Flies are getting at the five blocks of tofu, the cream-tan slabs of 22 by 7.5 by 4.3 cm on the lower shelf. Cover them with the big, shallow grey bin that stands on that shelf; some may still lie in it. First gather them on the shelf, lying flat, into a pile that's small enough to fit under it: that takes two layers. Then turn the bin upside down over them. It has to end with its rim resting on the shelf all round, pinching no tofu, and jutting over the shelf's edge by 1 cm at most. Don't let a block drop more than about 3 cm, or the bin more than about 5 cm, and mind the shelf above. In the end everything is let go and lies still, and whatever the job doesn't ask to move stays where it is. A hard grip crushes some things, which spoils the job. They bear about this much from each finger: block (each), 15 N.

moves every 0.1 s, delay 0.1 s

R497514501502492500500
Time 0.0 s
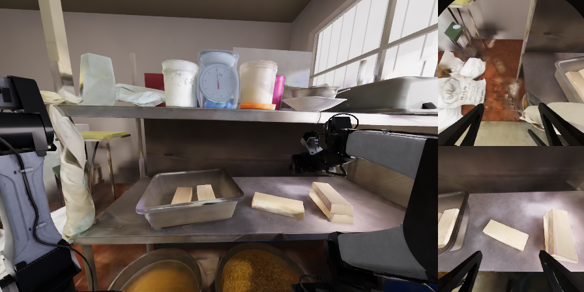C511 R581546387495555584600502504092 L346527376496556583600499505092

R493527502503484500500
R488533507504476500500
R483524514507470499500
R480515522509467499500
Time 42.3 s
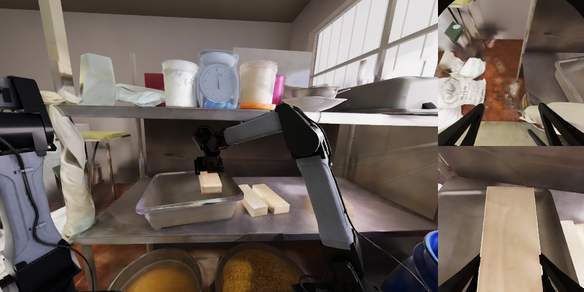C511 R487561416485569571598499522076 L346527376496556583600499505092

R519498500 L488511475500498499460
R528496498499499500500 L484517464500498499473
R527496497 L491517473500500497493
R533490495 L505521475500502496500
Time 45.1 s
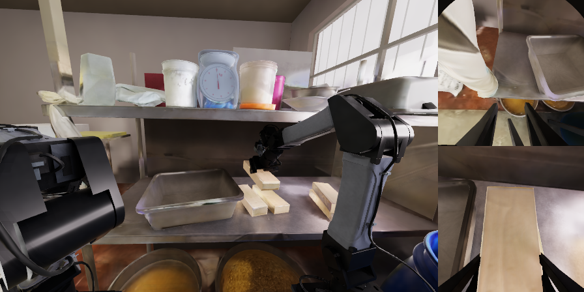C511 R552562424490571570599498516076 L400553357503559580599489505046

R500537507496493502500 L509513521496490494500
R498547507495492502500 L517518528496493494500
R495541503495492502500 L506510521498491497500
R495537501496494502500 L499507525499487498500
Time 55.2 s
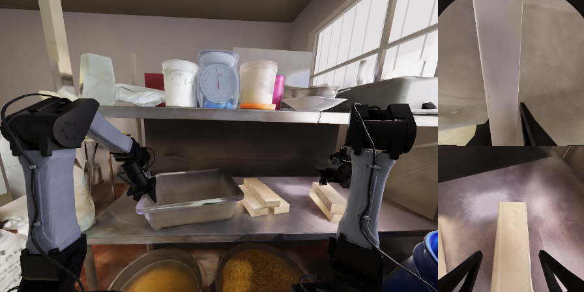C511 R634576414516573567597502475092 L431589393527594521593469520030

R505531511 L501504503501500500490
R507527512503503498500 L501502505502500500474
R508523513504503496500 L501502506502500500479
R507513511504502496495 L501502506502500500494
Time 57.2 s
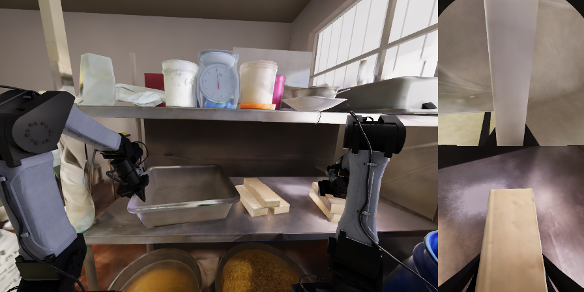C511 R635589417517572567596503473076 L425581388519593531595474519005

L519440546534507487495
L519441551537508487495
L517448554538509489495
R502500500 L515453557540510491495
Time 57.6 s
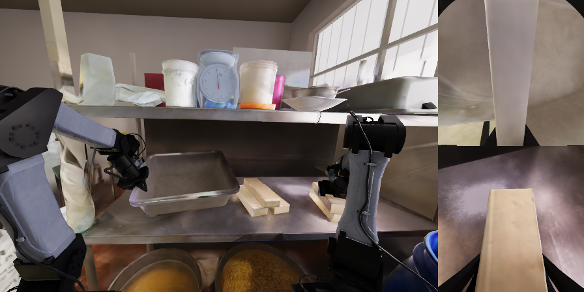C511 R635590417517572567596503473076 L425573396521585549595470511005

R502493500 L513457560542511493495
R502485500 L512458563543511494495
R501472500 L512460569544511495495
R501459500 L512463574545511495495
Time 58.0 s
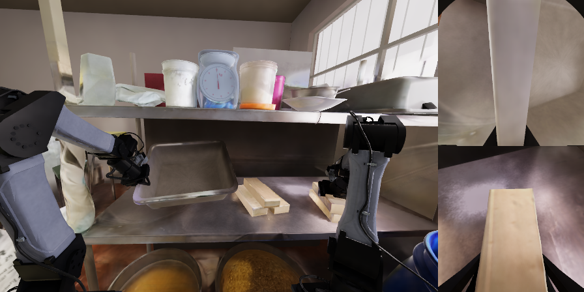C511 R635589417517573567596502473076 L424571406522572566596471499005

R493448497502499499500 L511467573544510496495
R482437496506497498500 L509466570543509497495
R479431498510496497500 L509462561539508496495
R472426502515494496500 L509458560539507496495
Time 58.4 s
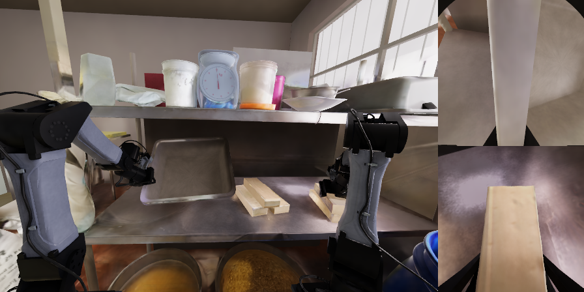C511 R633587411518579559595501470076 L423577421523558578597477489005

R477432510516493496500 L511452546535507494495
R472433510517492496500 L510456549534506495495
R468432508518491496500 L508460551533505496495
R472438508517492496500 L507460546530504495495
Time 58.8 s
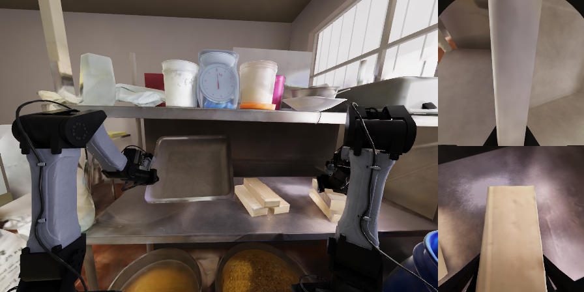C511 R627581409517578561596501472076 L424576431526544586596482480006

R467438507518491496500 L505465548529503495495
R464440508518491496500 L504469550528502496495
R456442504518490496500 L503472558529501496495
R466444508518491497500 L502473545524500495495
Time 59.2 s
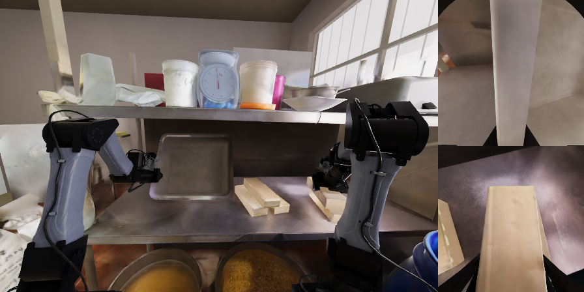C511 R616577405515577563597501476076 L424576444529531591596488474006

R465446507518491497500 L500473542522498496495
R464450506518492497500 L499472544521497497495
R455453503518491497500 L497472553523497498495
R463452508518491498500 L496472542521496498495
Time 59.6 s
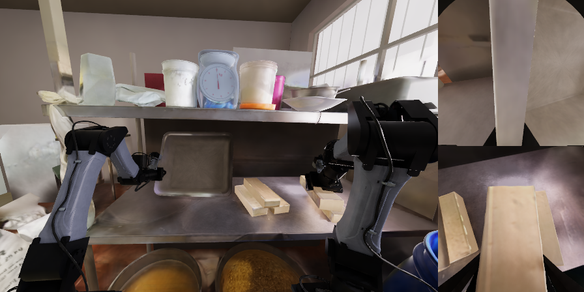C511 R605575401512576564598500481076 L424576456530522593595491471005

R465451508518491498500 L498467537522495498495
R466452508518493498500 L501462535524495499495
R457454504518492498500 L502457542528495499495
R464454508517492499500 L502458533526495499495
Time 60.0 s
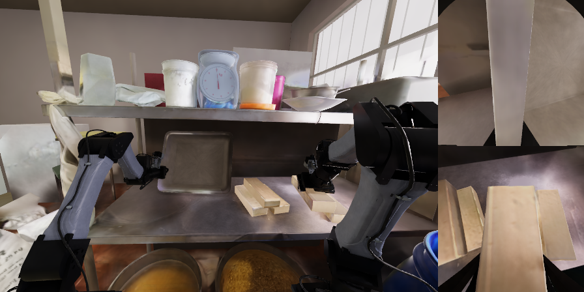C511 R595574399509574566599499487076 L424576466531514594595496470005

R464455508517492500500 L503466525524495498495
R464456508517493501500 L504473518523496496495
R457457505517493500500 L505479520524496496495
R464456507517493501500 L504478515522496496495
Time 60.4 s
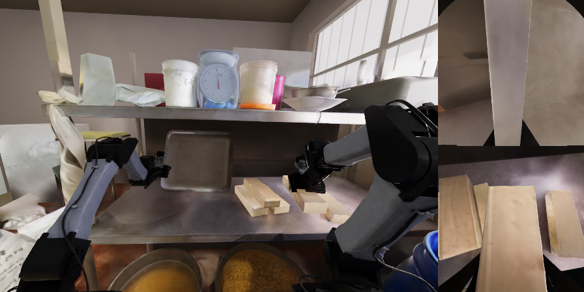C511 R583573396506574567600499493076 L426577472532506594595497468005

R464456508517494502500 L502474509520495498495
R464457509517496502500 L500475505517495498495
R457457508517495502500 L499476504515494498495
R464458509517495503500 L499476504515494498495
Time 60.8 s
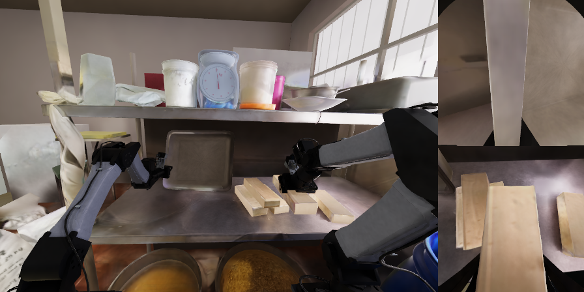C511 R572572395502573568600498500076 L427576473533502594594498467005

R466457510517496504500 L498476504515494498495
R465457511516497504500 L498476504514494498495
R458457511516497504500 L496478503512494498495
R463458512516496506500 L494479501510495499495
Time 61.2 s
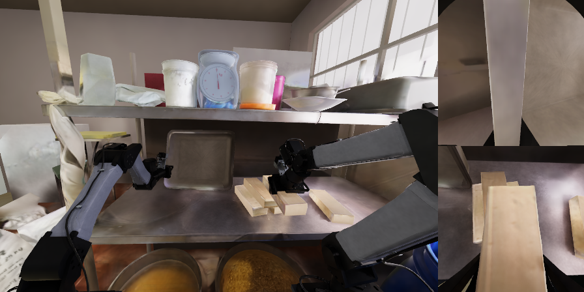C511 R561572393498572569600496506076 L428575474532497595595499468005

R464458515515497506500 L493480501509496499495
R463458519515499506500 L493481500508497499495
R455457521515498506500 L494482500507498499495
R459451523516497508500 L496483500506499499495
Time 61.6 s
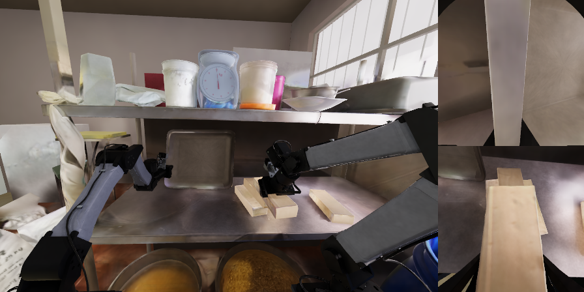C511 R551575391497574567599493512076 L427574475528494596596500472005

R459446528517498510500 L497485499505500499495
R457446531517500510500 L499486499505501499495
R449450532516499510500 L501486499504501499495
R455452528516498511500 L502486499504501499495
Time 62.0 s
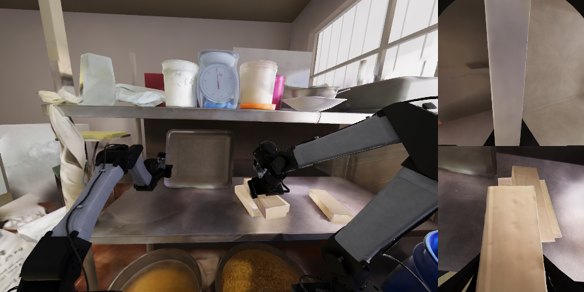C511 R540575392495575566598492516076 L427574475528494596596501472005

R458458530515499511500 L502486499504501499495
R458462533514500511500 L501487499504501499495
R450467537513499511500 L501487499504501499495
R456463533514498512500 L501487499504501499495
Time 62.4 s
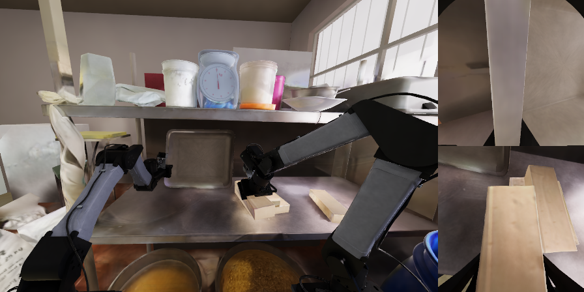C511 R532580395494577564598492519076 L427574475528494596596501472005

R459466534514499512500 L501487499504501499495
R460470537514499512500 L502487499504501499495
R455478542512499512500 L502487499504501499495
R460472536513499512500 L502487499504501499495
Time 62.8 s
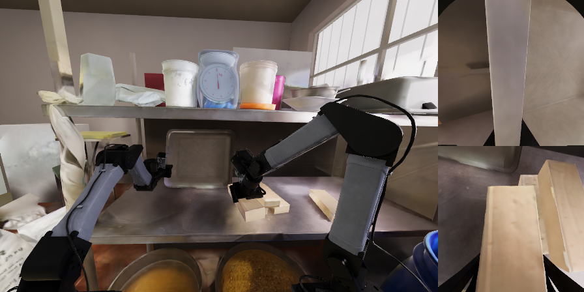C511 R525586399494578562598492520076 L427574475528493596596501472005

R465474538512499512500 L501488499504501499495
R468475540512498513500 L501488499504501499495
R467479543512498513500 L501488499504501499495
R468480541511497512500 L501488499504501499495
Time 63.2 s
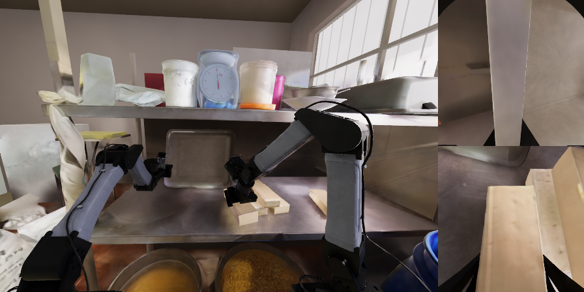C511 R521593403494579561597492521076 L427573475528493596596501472005

R474476538511497512500 L501488499504501499495
R477470538512497512500 L501489499504501499495
R479467537512497512500 L501489499504501499495
R480468534512496511500 L501489499504500499495
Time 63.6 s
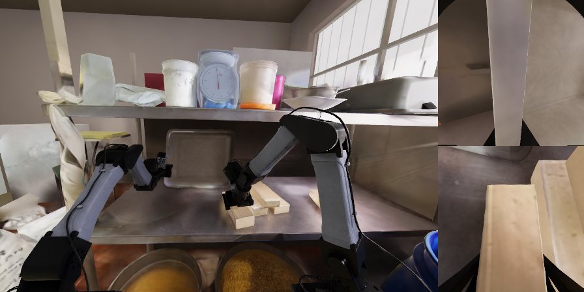C511 R521598407493579561598494520076 L427573475528493596596501472005

R479469532511496510500 L500489499504500499495
R480470530510496509500 L500489499504500499495
R481472529510496508500 L499489499504500499495
R482475528509495508500 L500489499504500499495
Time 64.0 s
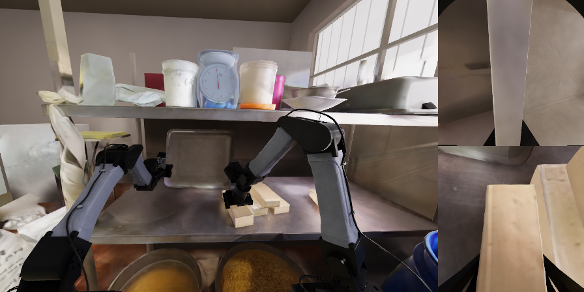C511 R520599410492578562598495519076 L427573475529493596596500471005

R483476526508495507500 L500490499504500500495
R484476523508496507500 L500490499504500500495
R484475521507496506500 L500490499504500500495
R485475519507496506500 L500490499504500500495
